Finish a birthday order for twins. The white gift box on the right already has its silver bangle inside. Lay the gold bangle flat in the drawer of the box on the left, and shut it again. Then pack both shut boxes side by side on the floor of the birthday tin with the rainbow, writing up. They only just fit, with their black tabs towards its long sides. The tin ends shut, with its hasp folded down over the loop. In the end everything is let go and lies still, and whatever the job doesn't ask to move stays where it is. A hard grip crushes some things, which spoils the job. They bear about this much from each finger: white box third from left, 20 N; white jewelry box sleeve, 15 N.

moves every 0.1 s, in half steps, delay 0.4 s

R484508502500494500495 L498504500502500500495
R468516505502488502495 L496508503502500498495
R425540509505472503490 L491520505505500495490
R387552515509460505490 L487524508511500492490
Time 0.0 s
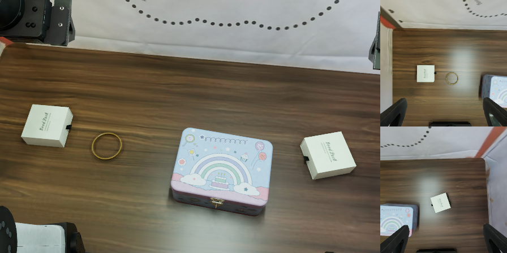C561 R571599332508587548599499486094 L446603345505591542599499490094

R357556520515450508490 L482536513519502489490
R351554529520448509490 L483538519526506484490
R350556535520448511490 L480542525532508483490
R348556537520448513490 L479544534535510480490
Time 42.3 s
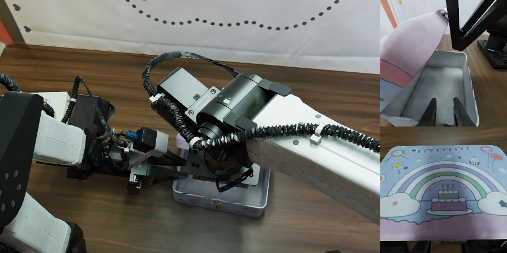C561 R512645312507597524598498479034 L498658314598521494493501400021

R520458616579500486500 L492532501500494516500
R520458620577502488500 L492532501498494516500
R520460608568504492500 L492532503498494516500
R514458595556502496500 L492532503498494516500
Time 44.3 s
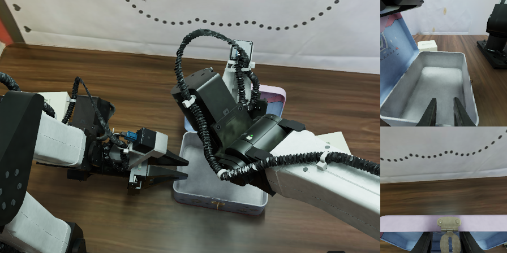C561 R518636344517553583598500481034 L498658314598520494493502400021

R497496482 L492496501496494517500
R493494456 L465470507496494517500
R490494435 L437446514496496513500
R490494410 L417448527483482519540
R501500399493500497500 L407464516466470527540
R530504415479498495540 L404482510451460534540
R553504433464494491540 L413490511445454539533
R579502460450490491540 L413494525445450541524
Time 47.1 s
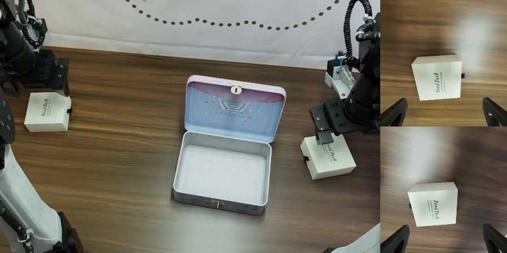C561 R570659333508600504598492516094 L427660356504600501600496498093

R469512482490496516500 L483506507501496508500
R469512480491498518500 L484506504499496506500
R469512480489498518500 L486504502499496506500
R471512480490498516500 L488504500499498506500
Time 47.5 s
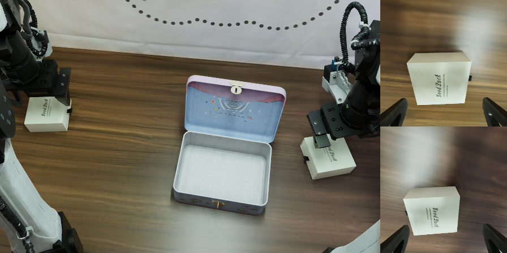C561 R570662333508600505598491517094 L426664354503600497600497501093

R477508481490498512500 L490502501
R485504482491498507500 L492500501
R492500487495500505500
R495500493
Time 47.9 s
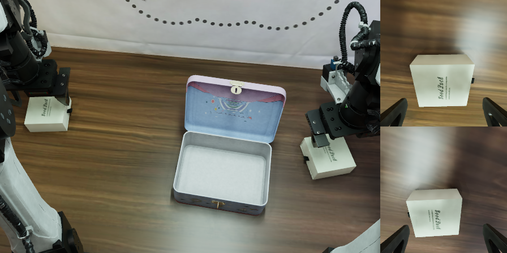C561 R568663333505600505598494518094 L426665354501600498600499502093

hold
hold
hold
hold
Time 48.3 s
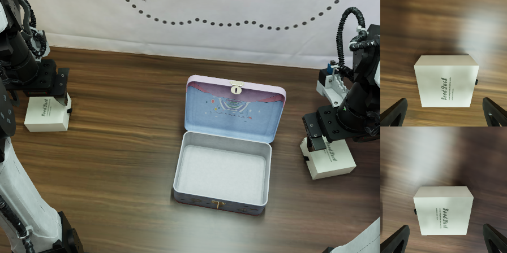C561 R566664331501600501598499518094 L425665355499600498600501502093

R502508500 L502514502
R502518498 L502528502
R501530496 L504540499
R503536504 L504546497
R504536512506500497500 L502532500
R507534517508498497500 L501516504
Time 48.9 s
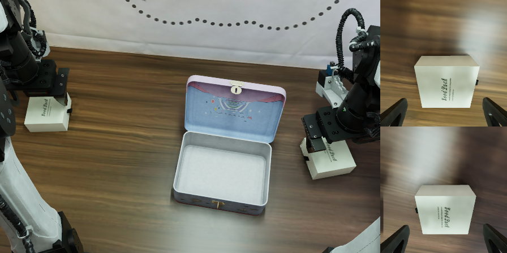C561 R566665330500600500598500518094 L424666355499600498600501502093

R507520521510500497500 L501506504
R507510521510500497500
R508504523510500497500
R507502519510500497500 L504502497
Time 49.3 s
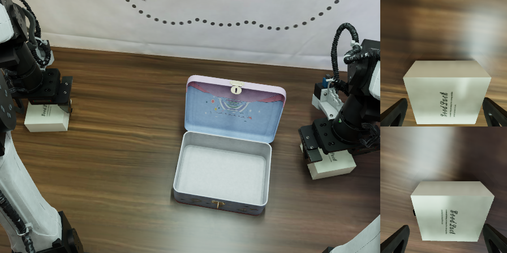C561 R565670327499600496598502518094 L425671354499600497600501502093

R507502517508500497500 L504502497
R506502515508500497500
R504500514506500497495 L502500498500502498495
R503500510504500497495 L502500500500502498495
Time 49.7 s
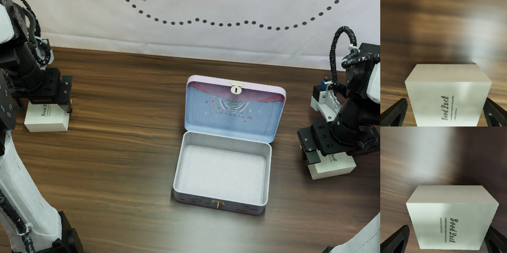C561 R565672328499600498598501518094 L424672355499600498600501502093

R503500506502500498495 L502498500500502500495
R503500504500500498495 L500498500500500500495
R502500500500500498495 L500500500500500500495
R500500500500500500495 L502500500500500500495
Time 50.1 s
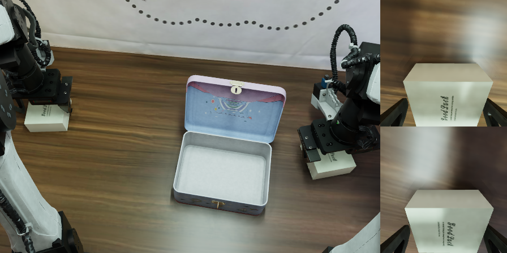C561 R566672329500600500598500518091 L425672355499600497600501502090

R500500500500500500495 L500500500500502500495
R500500500500500500495 L500500500500502500495
R500500500500500500495 L500500500500500500495
hold
